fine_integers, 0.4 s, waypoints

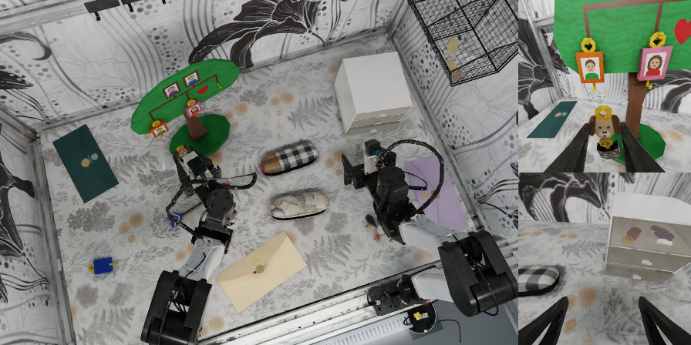R 372 -303 80, 90 -6 -43, -4 -100 6, 92. L 475 145 179, 96 28 0, 28 -96 -6, 39. Camera 116 69 1112, 27 -9 -96, -31 -95 0
37179,-30345,7982,25957,32,16435,9180,47536,14506,17946,-20517,-2308,-20274,3941

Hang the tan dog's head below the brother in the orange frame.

37181,-30346,7986,25948,22,16450,9180,48301,16382,18515,-20464,-2778,-20186,0
